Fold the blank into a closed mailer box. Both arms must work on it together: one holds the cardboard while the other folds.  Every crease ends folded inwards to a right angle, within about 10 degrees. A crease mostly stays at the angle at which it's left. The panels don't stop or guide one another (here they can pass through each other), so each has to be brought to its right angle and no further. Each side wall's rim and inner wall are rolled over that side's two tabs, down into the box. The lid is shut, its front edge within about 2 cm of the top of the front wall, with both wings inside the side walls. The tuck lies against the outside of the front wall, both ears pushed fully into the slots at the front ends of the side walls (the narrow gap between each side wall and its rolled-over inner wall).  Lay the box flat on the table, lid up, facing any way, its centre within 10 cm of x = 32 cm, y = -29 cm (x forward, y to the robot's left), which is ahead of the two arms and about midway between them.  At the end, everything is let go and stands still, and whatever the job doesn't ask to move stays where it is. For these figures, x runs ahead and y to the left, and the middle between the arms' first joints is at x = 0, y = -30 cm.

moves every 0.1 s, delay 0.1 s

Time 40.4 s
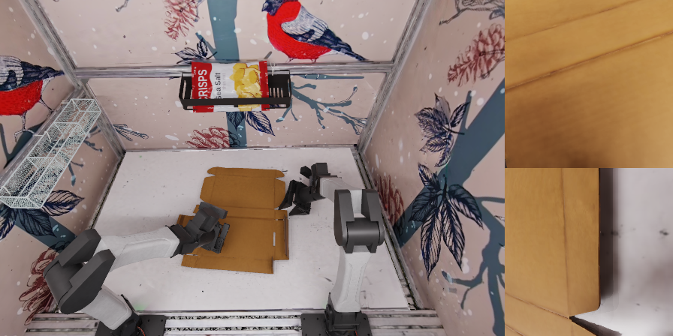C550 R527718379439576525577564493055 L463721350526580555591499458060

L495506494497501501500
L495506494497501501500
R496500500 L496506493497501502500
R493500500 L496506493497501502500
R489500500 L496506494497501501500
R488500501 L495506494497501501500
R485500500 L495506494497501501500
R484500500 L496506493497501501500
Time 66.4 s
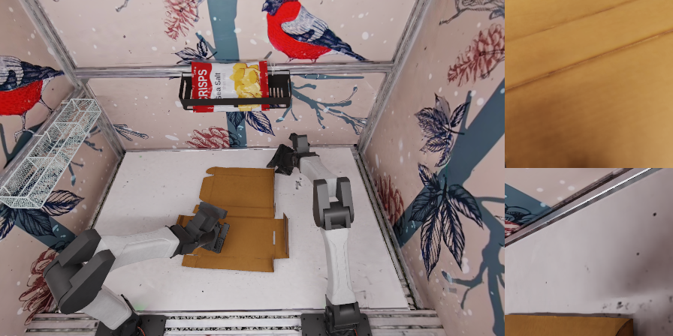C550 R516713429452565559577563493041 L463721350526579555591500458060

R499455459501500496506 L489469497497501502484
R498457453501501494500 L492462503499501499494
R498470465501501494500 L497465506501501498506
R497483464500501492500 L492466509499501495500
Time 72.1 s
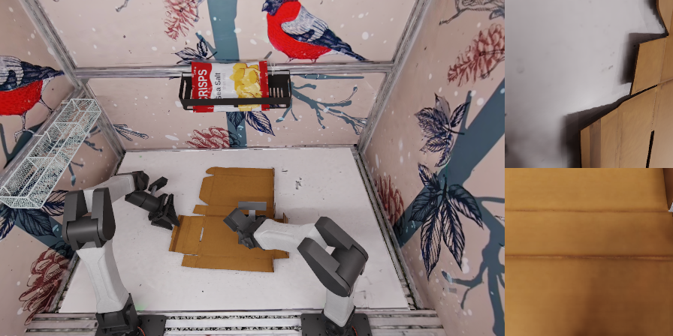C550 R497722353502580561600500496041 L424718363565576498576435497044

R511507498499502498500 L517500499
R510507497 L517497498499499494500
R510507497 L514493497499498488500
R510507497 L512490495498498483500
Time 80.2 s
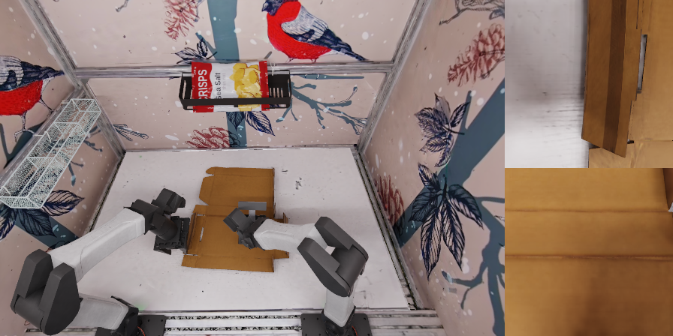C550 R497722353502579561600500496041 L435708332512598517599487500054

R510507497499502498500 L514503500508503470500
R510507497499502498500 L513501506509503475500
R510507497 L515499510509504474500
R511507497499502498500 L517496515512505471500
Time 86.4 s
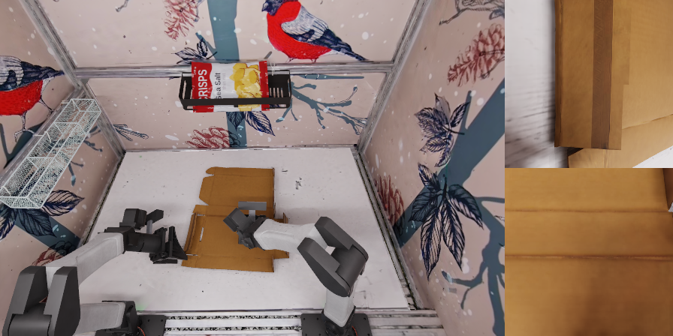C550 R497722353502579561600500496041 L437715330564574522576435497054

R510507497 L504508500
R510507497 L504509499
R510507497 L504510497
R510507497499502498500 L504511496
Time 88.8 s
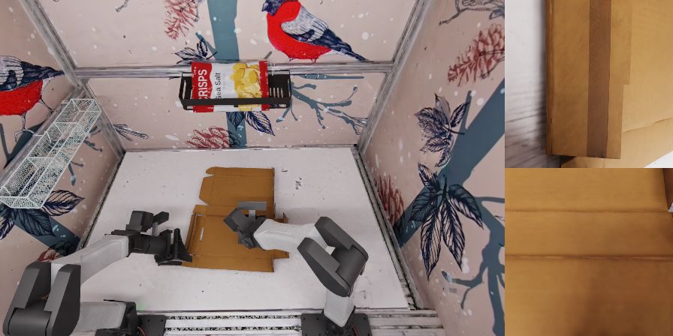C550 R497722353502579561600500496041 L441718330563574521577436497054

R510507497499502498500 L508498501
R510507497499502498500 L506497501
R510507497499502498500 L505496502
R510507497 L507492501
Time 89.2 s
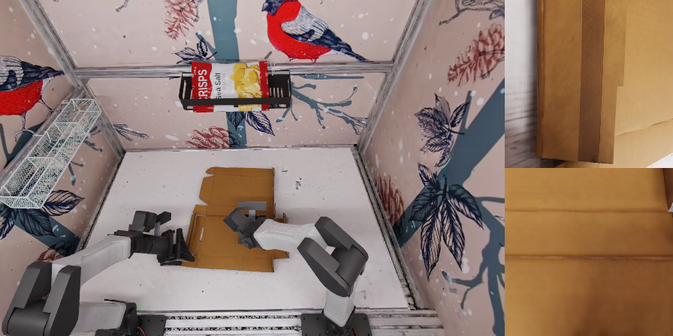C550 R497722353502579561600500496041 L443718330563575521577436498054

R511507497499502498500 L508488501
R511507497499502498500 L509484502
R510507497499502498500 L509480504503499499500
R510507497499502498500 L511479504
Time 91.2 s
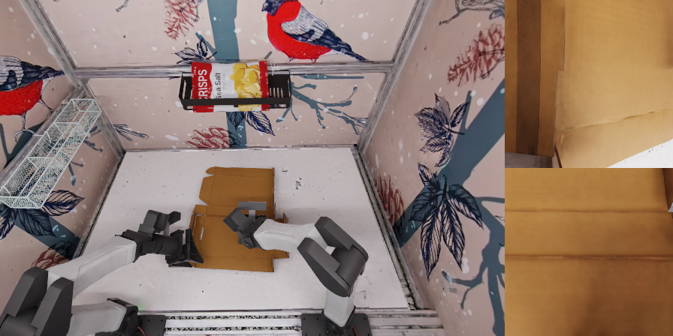C550 R497722353502579561600500496041 L451713327562576520578437500054

R510507497499502498500 L503490505503500498500
R510507497499502498500 L501495501
R510507497
R510507497499502498500
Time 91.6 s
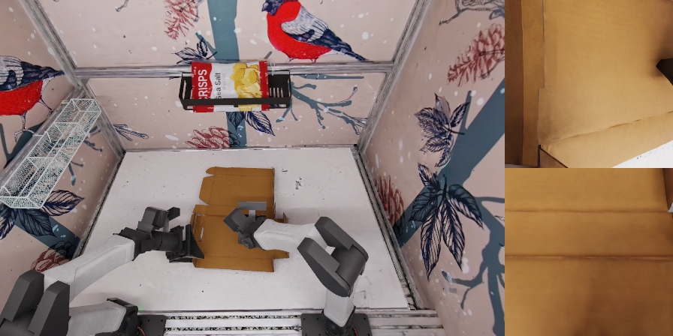C550 R497722354502579561600500496041 L452710330563575523577436497054

R510507497499502498500
R510507497499502498500
R510507497499502498500
R510507497499502498500
R510507497499502498500
R510507497499502498500 L498501499501499505500
R510507497499502498500 L496503500503498510500
R510507497499502498500 L494504501505497514500
R510507497499502498500 L492506502506495518500
R510507497499502498500 L490508503506494520500
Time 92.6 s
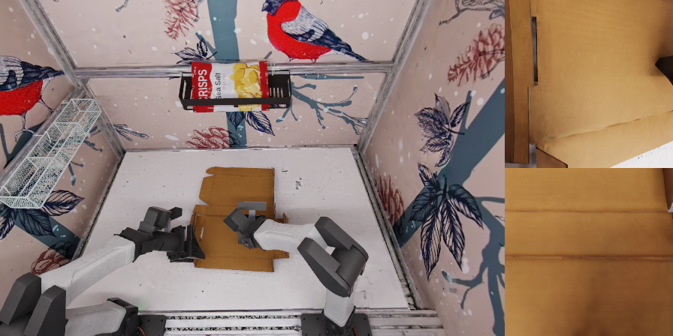C550 R497722354502579561600500496041 L453710329560576524579439495054

R510507497499502498500 L489509503506493521500
R510507497499502498500 L488510504506493522500
R510507497499502498500 L487510504506492522500
R510507497499502498500 L485510505507492522491
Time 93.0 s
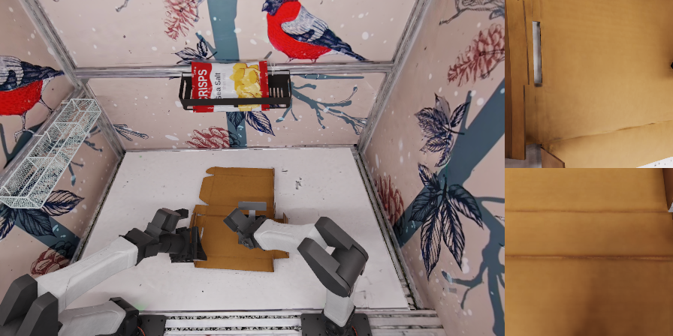C550 R497722354502579561600500496041 L453711329547583530588454492054

R510507497499502498500 L484510505507492522491
R510507497499502498500 L483511504507492523493
R510507497499502498500 L483511505507493523500
R510507497499502498500 L482512505507493523492
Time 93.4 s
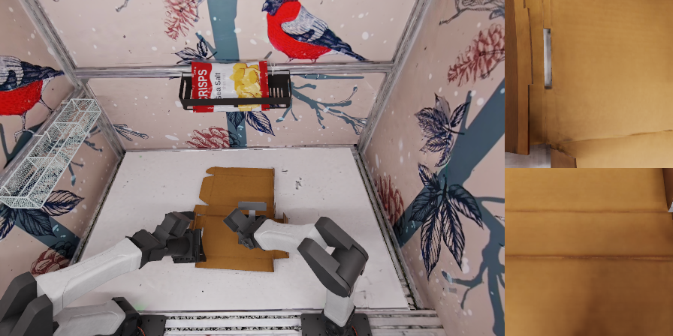C550 R497722354502579561600500496041 L453711329533587538594468491040

R510507497499502498500 L481513504507493524500
R510507497499502498500 L481511504508494524490
R510507497499502498500 L482510504508495524500
R510507497498502498500 L482508505508495518490
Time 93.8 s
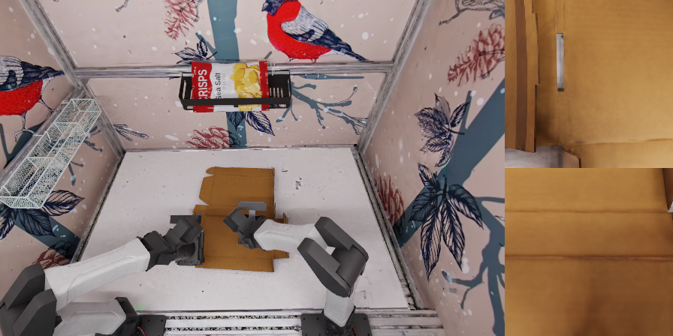C550 R497722354502579561600500496041 L452713329517588544599486491028

R510507497498502498500 L482506505508495514500
R510507497498502498500 L483505504506495510500
R510507497498502498500 L485506502504496508500
R510507497498502498500 L486506501502497507500
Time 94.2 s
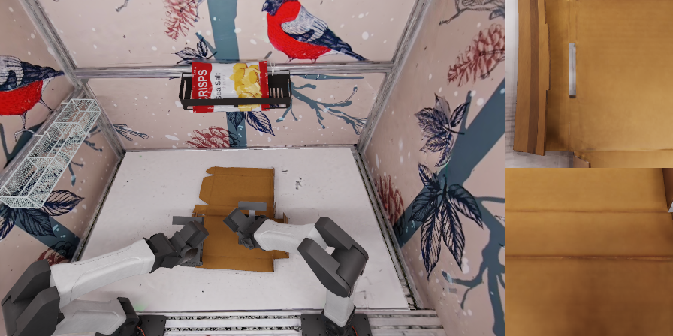C550 R497722354502579561600500496041 L451713330509586550600494492022

R510507497498502498500 L487507500502498507500
R510507497498502498500 L488507499501498506500
R510507497498502498500 L489507498501499506500
R510507497498502498500 L491507496499499504500
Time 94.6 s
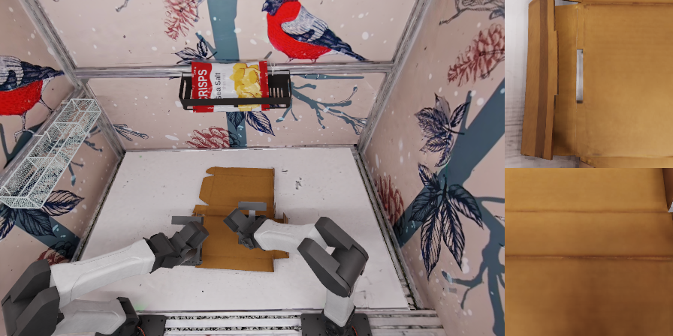C550 R497722354502579561600500496041 L450713331506585552600496494022

R510507497498502498500 L493507496499500504500
R510507497498502498500 L495505497
R510507497498502498500 L498503498
R510507497498502498500 L499502499
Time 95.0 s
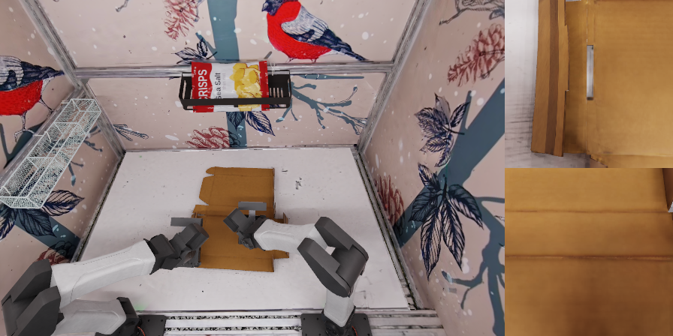C550 R497722354502579561600500496041 L448714331503585552600500495022

R510507497498502498500 L500502499
R510507497498502498500
R510507497498502498500
R510507497498502498500
R510507497498502498500
R510507497498502498500
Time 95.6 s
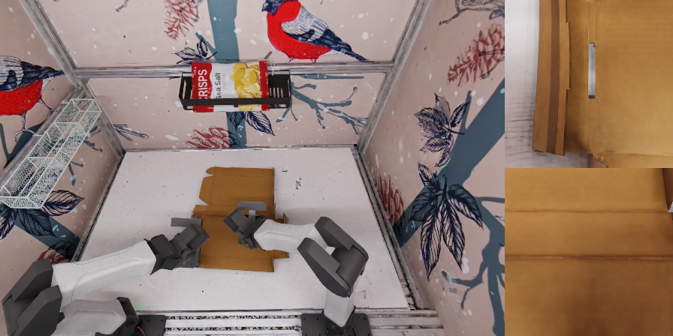C550 R497722354502579561600500496041 L447715331502586552600501495022

R510507497499502498500
R510507497498502498500 L501500500500500499494
R510507497498502498500 L501500500500500499494
R510507497498502498500 L501500500500500499490
R510507497498502498500 L501499500500500499492
R510507497498502498500 L501499500500500499494
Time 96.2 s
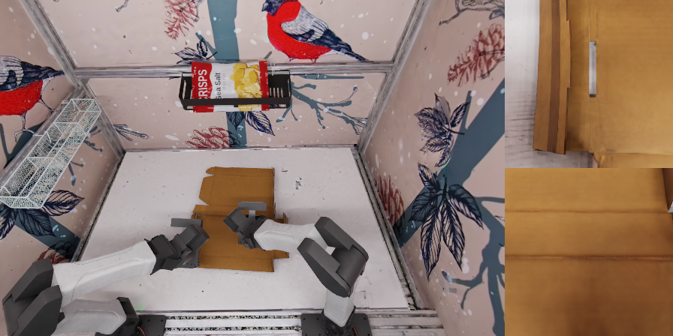C550 R497722354502579561600501496041 L447715330502586551600501495006

R510507497498502498500 L501499500500500499496
R510507497498502498500
R510507497498502498500
R510507497498502498500 L500499500500500500504
R510507497498502498500
R510507497498502498500
R510507497498502498500
R510507497498502498500
R510507497498502498500
R510507497498502498500
R510507497498502498500
R510507497498502498500 L499501494495502500500
R510507497498502498500 L498503487489505501500
R510507497498502498500 L497502483483506502500
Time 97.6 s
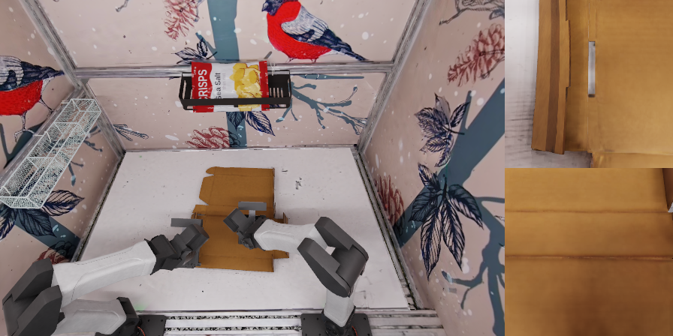C550 R497722354502579561600501496041 L447715330502586551600500495001

R510507497498502498500 L496502479476507503500
R510507497498502498500 L496499479472507504500
R510507496498502498500 L495498479470507504500
R510507497498502498500 L495497480470506503500
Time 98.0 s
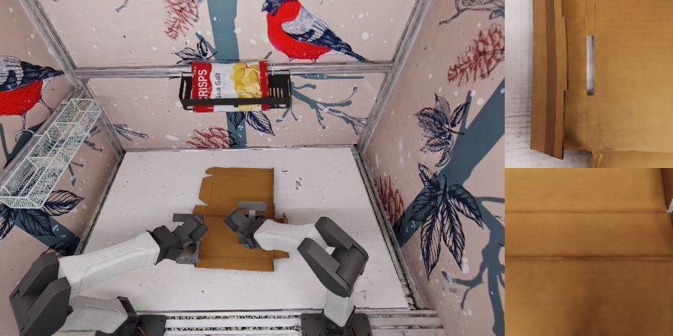C550 R497722354502579561600501496041 L448714331502592540600500494001

R510507497498502498500 L495496481471506503500
R510507497498502498500 L495495482471505502500
R510507497498502498500 L495494482471505503500
R510507497498502498500 L495493483471505502500
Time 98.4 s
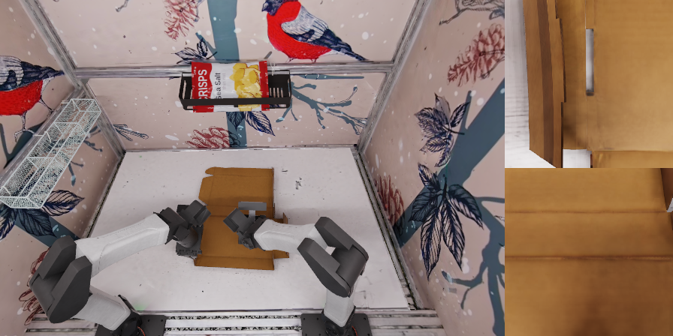C550 R497722354502579561600501496041 L448714332501597524600500494001

R510507497498502498500 L495492483471504502500
R510507497498502498500 L495491484471504502500
R510507497498502498500 L495490484471504502500
R510507497498502498500 L495490486472503502500
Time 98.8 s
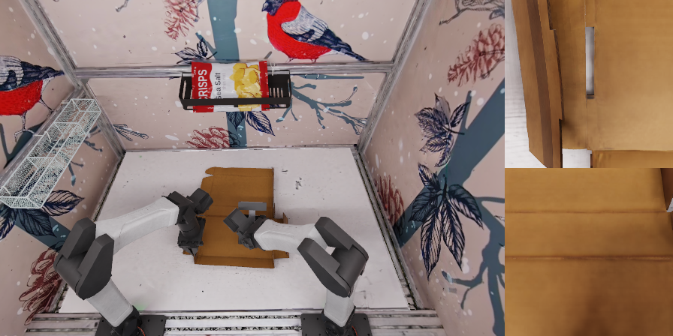C550 R497722354502579561600501496041 L448713334500600504600500495001

R510507497498502498500 L496490487472503502500
R510507497498502498500 L497491491475502501500
R510507496498502498500 L498492494477502501500
R510507497498502497500 L499494498482501500500
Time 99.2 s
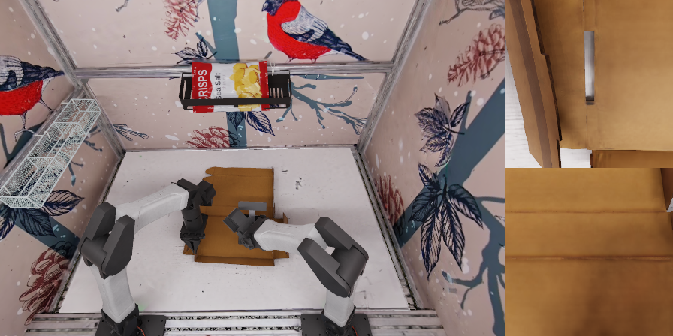C550 R497722354502579561600501496041 L448712336498598483600501494001

R510507497498502498500 L500496501486501500500
R510507497498502498500 L501499504492500499500
R510507497498502498500 L502501508496500498500
R510507497498502498500 L502501507
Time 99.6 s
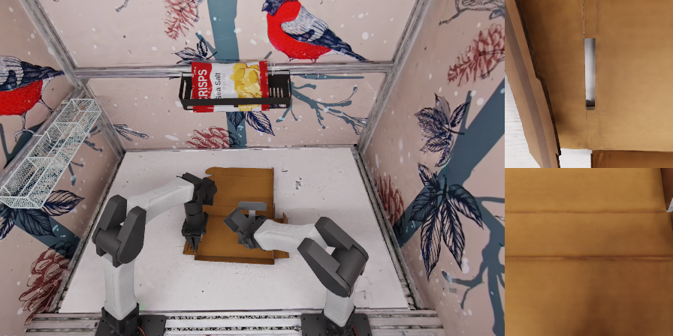C550 R497722354502579561600501496041 L448712337496596473600502494001

R510507497498502498500 L502501507
R510507497498502498500 L502501507
R510507497498502498500 L502501507
R510507497498502498500 L502501506
R510507497498502498500 L502501506
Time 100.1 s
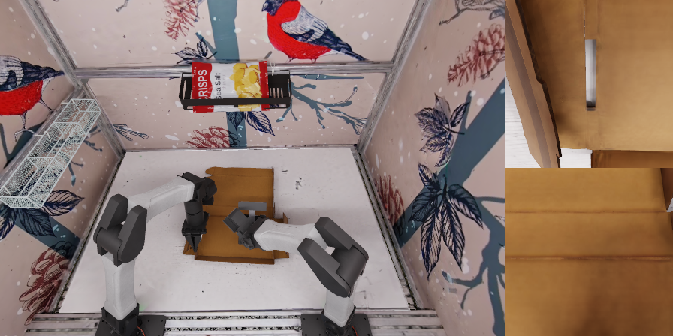C550 R497722354502579561600501496041 L448712337497596471600502495001

R510507497498502497500 L502501506
R510507496498501497500 L502501506
R510507496498501497500 L503501505
R510507496498501498500 L503501504
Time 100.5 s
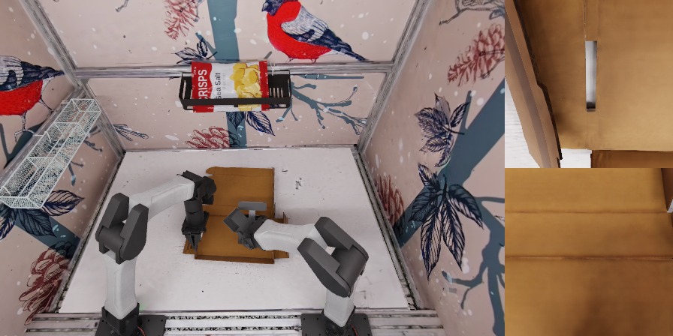C550 R497722354502579562600501496041 L448712338497595470600501495001

R510507496498501498500 L503501503
R510507496498501498500 L503501503
R510507496498501497500 L503501502
R510507496497501497500 L503501502
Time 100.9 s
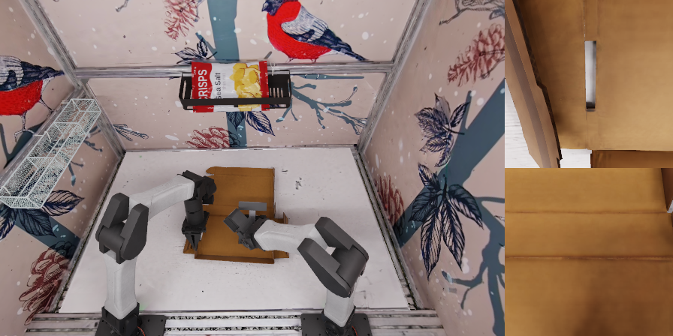C550 R497722354502578562600501496041 L448712338497595470600501494001

R510507495497501497500 L502501502
R510507495497501497500 L502501502
R510507495497501497500 L502501502
R510507495497501497500 L502501501
R510507495497501497500 L502501501
R510507495497501497500 L502501501
R510507496497501497500 L501501501
R510507495497501497500 L501501501
R510507495497501497500
R510507495497501497500
R510507495497501497500
R509507495497501497500 L501501503501500500509
R509507495497501498500 L501501504502500500500
R509507495497501497500 L501502508503500500500
R509507495497501497500 L501503511504500500500
R510507495497501497500 L502504515505500500500
R509507495497501498500 L503505518507500500500
R509507495497501498500 L502507520507500500500
R507507494497500498500 L502509521508500500500
R507507494497500498500 L502510523508500500500
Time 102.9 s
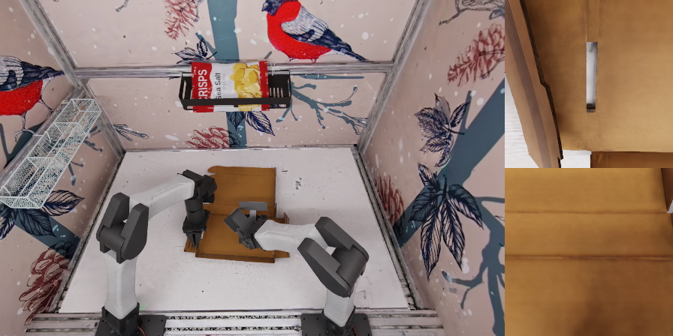C550 R497722354503578563600500495041 L449712339498596471600500494001

R507507494497500498500 L502512525509500500500
R507507494497500498500 L502513525509500500500
R507507494496500498500 L502513523509500500500
R507507494497500498500 L501512518507500500500
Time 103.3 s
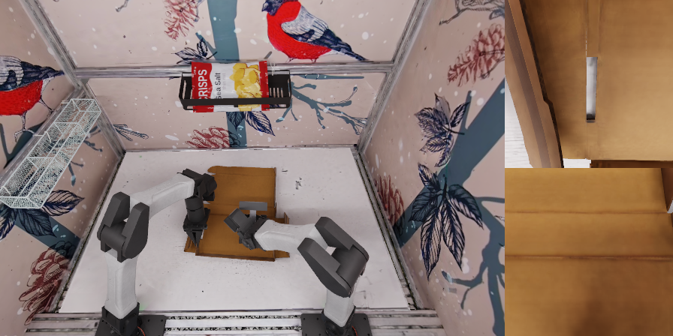C550 R497722354503578563600500495041 L449713342499596473600500495002

R507507494497500498500 L500511516506500501500
R507507494497500498500 L500511516506500501500
R507507494496500498500 L501511515506500501500
R507507494496500498500 L501511515506500501500
R507507494497500498500 L500511515506500501500
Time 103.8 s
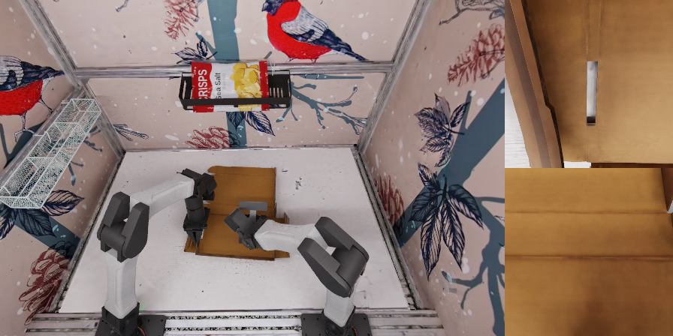C550 R497722354503578563600501495041 L449713342499597474600500495002

R507507494497500498500 L500511515506500501500
R507507494496500498500 L500510513505500501500
R507507494496500498500 L500507508
R507507494497500498500 L500504502
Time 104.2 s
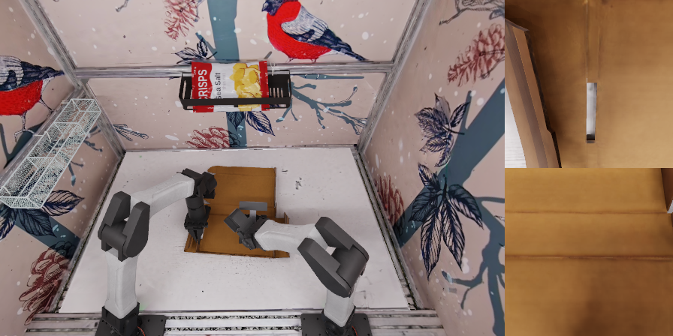C550 R497722354503578563600501495041 L449715346499598479600500495002

R507507494496500498500 L500503499
R507507494496500498500 L499502498
R507507494497500498500 L499502497
R507507494497500498500 L499501497
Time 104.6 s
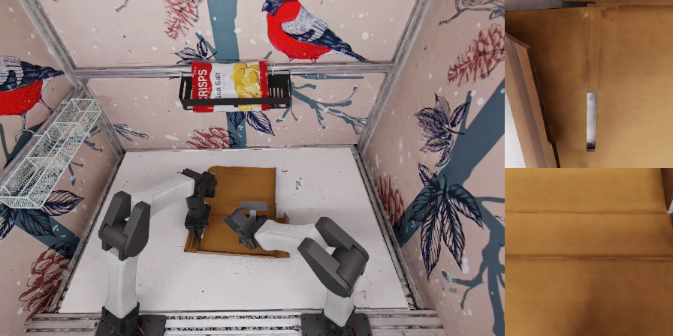C550 R497722354503578563600501495041 L449715347499598480600500494002

R507507494496500498500 L499501496
R507507494496500498500 L499501496
R507507494496500498500 L499500495
R507507494496500498500 L497498490494500501500
R507506494497500498500 L496496485490501502500
R507507494496500498500 L495494482485501502500
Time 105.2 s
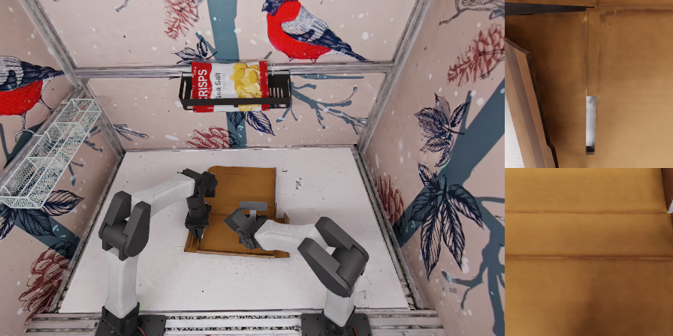C550 R497722354503578563600501495041 L449716347499598481600500494002

R507507494496500498500 L494492478481501502500
R507507494497500498500 L494492479478501502500
R507507494497500498500 L494491478476501502500
R507507494496500498500 L496493482478500501500
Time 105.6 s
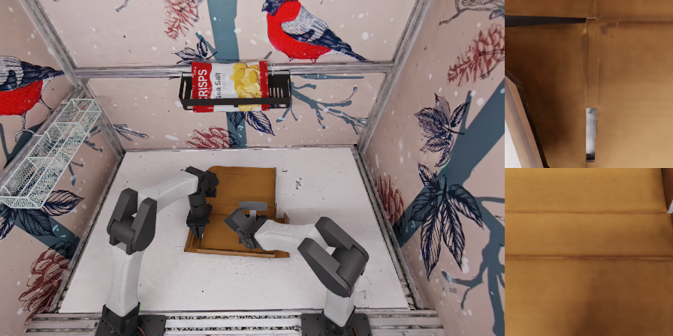C550 R497722354503578563600501495041 L449717348498597475600501494002

R507507494496500498500 L497494484481500501500
R507507494496500498500 L498495487486500500500
R507507494496500498500 L499496491490500500500
R507507494497500498500 L499493489492500500500
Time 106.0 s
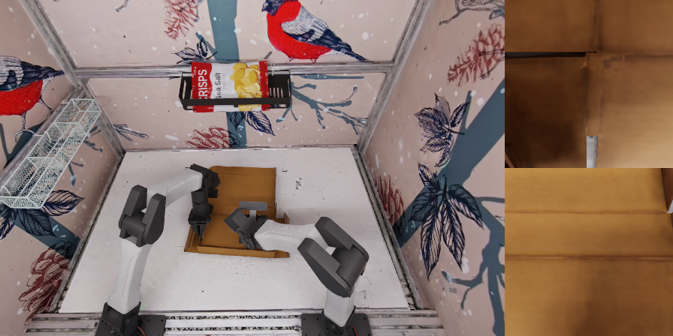C550 R497722354503578563600501495041 L449719350497594465600501494002

R507507494496500498500 L499492488493499500500
R507507494496500498500 L499492488493499500500
R507507494496500498500 L499492488493499500500
R507507494496500498500 L499492488493500499500
R507507494496500498500 L499492488493500499500
R507507494496500498500 L499492489493499500500
R507507494497500498500 L499493490494499500500
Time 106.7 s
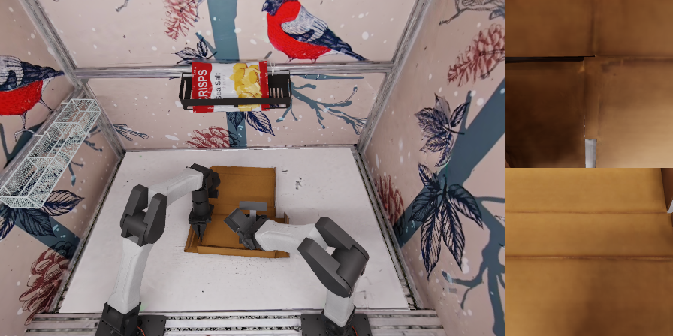C550 R497722354503578563600501495041 L449719350497593464600501494002

R507507494496500498500 L499493490494499500500
R507507494496500498500 L499493490495500500500
R507507494496500498500 L499493490495500500500
R507507494496500498500 L499493490496500500500
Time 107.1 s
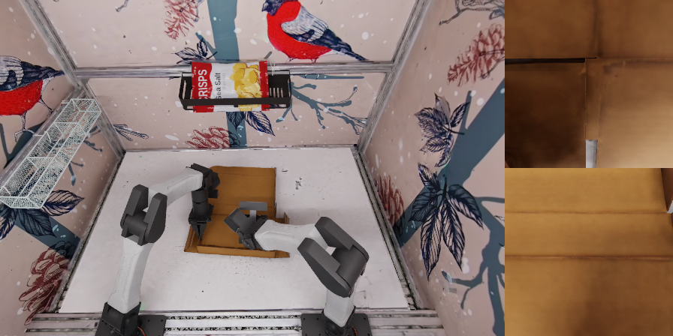C550 R497722354503578563600501495041 L449719350497593463600501494002

R507507494496500498500 L499493491496500500500
R507507494496500498500 L499494491496499501500
R507507494497500498500 L499494491496499501500
R507507494496500498500 L498494492496499501500
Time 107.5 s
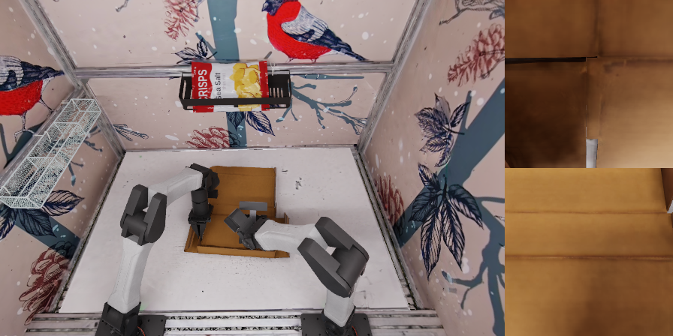C550 R497722354503578563600501495041 L449719350498592462600500495002

R507507494496500498500 L498495493497500501500
R507507494496500498500 L498496495
R506507494496500498500 L498499499
R506507494496500498500 L498499499
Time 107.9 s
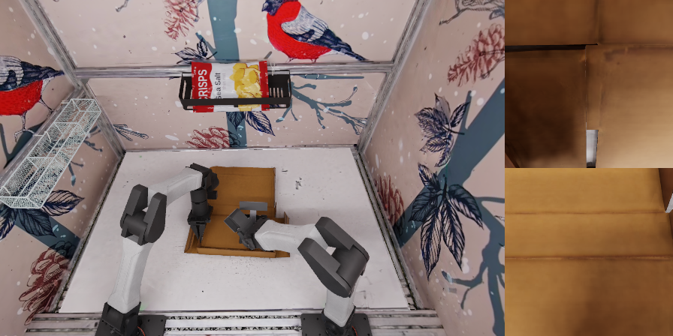C550 R497722354503578563600500495041 L449718348499591459600499496002

R506507494496500498500 L498500500
R506507494496500498500 L498500500
R506507494496500498500 L498500500
R506507494496500498500 L498500500
R506507494496500498500 L498500500
R506507494496500498500 L498500501501501501514
R506507494496500498500 L498500501501501501510
R506507494496500498500 L499502503
R506507494496500498500 L501505508505501499500
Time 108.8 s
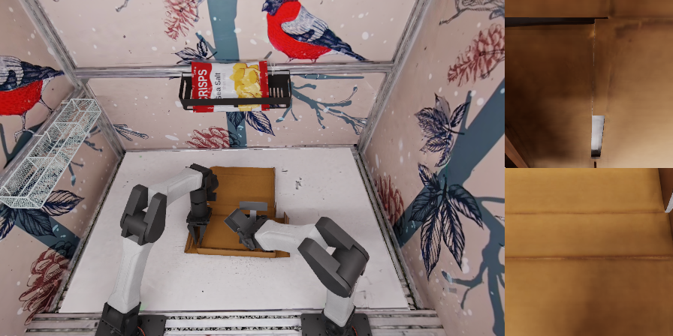C550 R497722354503578563600500495041 L448717345497589455600501495012

R506507494496500498500 L502505510506501499500
R506507494496500498500 L502505510506500499500
R506507494496500498500 L502505511506500499500
R506507494496500498500 L502504510505500499500
